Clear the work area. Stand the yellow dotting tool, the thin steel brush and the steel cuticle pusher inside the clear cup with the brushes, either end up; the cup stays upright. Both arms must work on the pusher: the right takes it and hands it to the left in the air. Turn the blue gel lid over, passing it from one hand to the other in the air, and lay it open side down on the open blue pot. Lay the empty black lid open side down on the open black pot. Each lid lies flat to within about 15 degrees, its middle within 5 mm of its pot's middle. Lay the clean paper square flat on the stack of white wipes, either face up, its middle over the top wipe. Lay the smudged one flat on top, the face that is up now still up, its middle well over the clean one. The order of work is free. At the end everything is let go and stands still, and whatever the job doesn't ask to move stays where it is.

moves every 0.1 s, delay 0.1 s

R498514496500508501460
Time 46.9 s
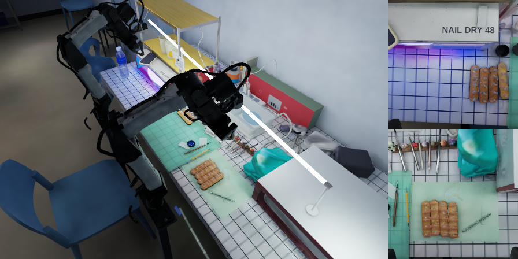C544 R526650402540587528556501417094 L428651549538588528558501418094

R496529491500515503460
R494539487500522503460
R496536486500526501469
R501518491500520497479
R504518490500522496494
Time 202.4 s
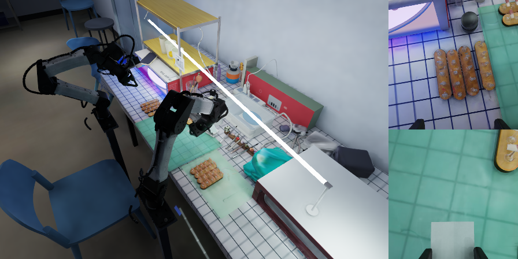C544 R500713464460583540573502569034 L423682522557579525540501408055

R546486526500530499500
R547489525500531498500
R549488526501531498500
R549490525502530497500
R546491523502527497500
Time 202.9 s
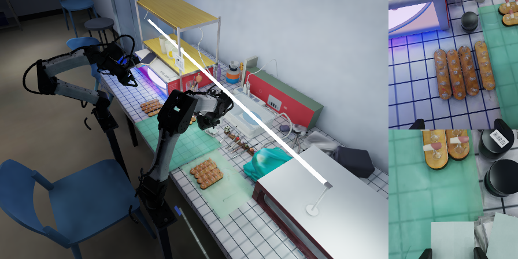C544 R512712473474584548591504542034 L423682522557579525540501408055

R538491516502521497500
R530491511502515497500
R525491508503511496500
R522495506503508496500
R520498505503507496500
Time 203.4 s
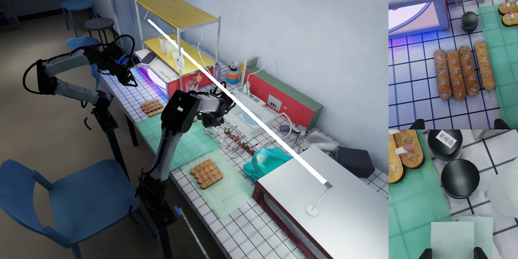C544 R518714478482584551597505525034 L423682522557579525540501408056

R518497503503505496500
R517498502503504496500
R515499500503504496500
R514502499502504496500
R513502497501504497500
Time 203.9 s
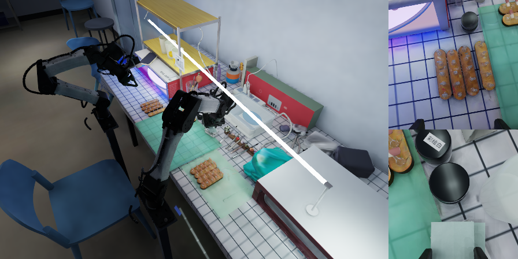C544 R520716480484584553597504523034 L423682522557579525540501408056

R513502497501504497500
R512503498501503497500
R512502497501503497500
R512500497501503498500
R512498497501503498500
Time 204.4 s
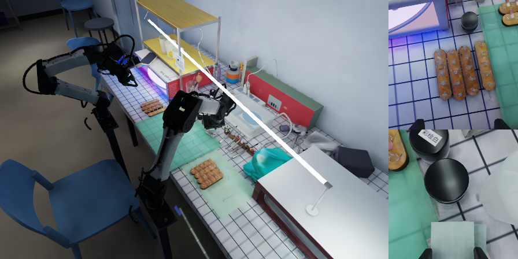C544 R520719480485584553597503523034 L423682522557579525540501408056

R512496497502503497500
R512495497502503497500
R512495497502503497500
R510493498501503498500
R507493499501502498500
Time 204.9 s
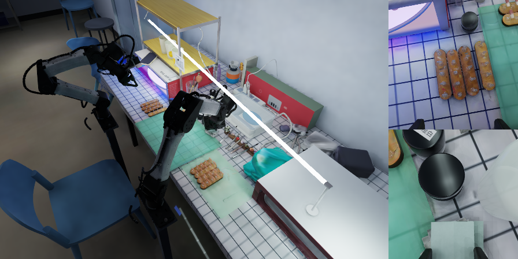C544 R522720479486584553598503521034 L423682522557579525540501408056

R503493500
R501493501
R501493501
R501493501
R501493501
R501493501
R501494501
R501494501
R501494501
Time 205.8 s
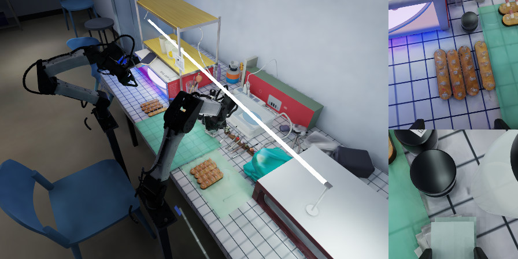C544 R523720479487584553598502520034 L423682522557579525540501408056

R500495501
R500498501
hold
hold
hold
R500500500500500500514
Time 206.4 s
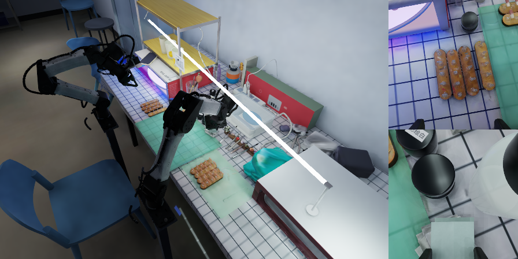C544 R523718479488583554598501520034 L423682522557579525540501408056

R500500500500500500511
R500500500500500500506
hold
hold
hold
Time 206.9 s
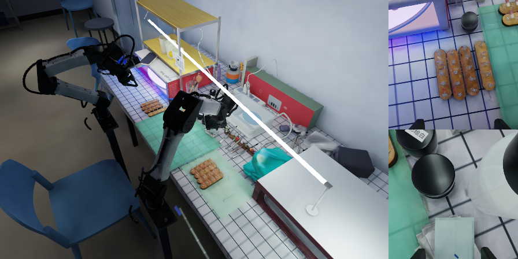C544 R523718479488583554598501520045 L423682522557579525540501408056

R501485494
R502469489
R499461479
R495459473
R488468467
R481484462498497503500
R477498462496497505500
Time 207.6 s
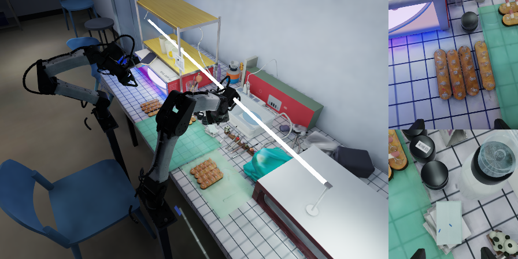C544 R525702472493582557599496517045 L423682522557579525540501408056

R481505473496497505500
R482504479497496504500
R483502482498496504500
R484501481498496504500
R486500483499496504500
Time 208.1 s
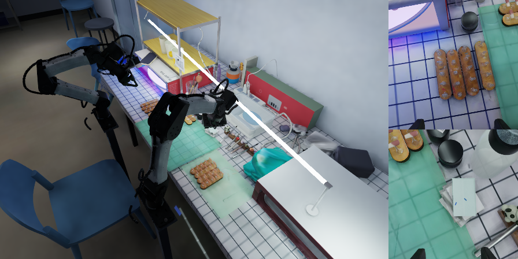C544 R521700463493583555599498516045 L423682522557579525540501408056

R486501485499496504500
R485503486499496504500
R484503487499496505500
R485502487499496505500
R486502488499497505500
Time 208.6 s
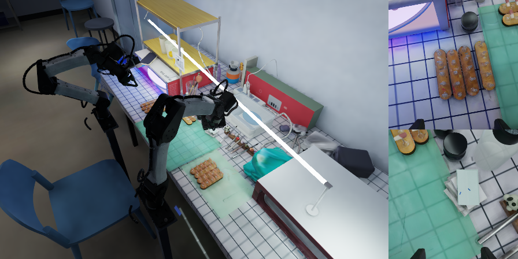C544 R520698459493583555599497517045 L423682522557579525540501408056

R487504490499497505500
R487505493499496505500
R488506495499496505500
R488506495499496505500
R489506495499497505500
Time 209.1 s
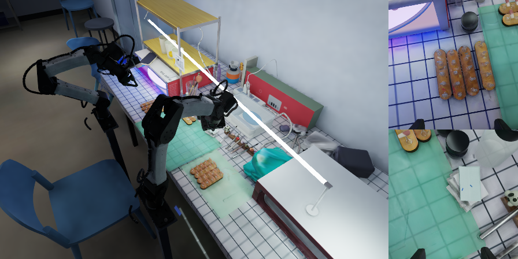C544 R519698457493583555599497517045 L423682522557579525540501408056

R489506496499497504500
R490505496499497504500
R493503498500498503500
R496501499
hold
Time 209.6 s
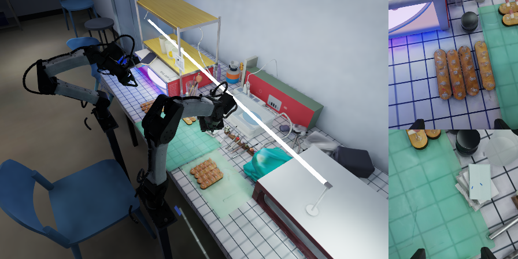C544 R516699456489583554598501519045 L423682522557579525540501408056

hold
hold
hold
hold
hold
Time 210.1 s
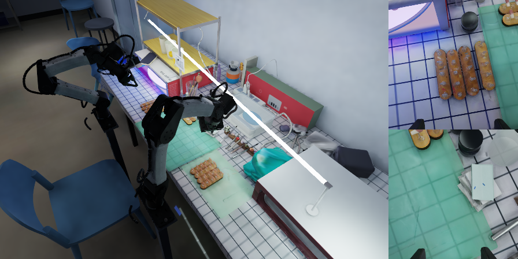C544 R516699456488583554598502520045 L423682522557579525540501408056

hold
hold
hold
hold
hold
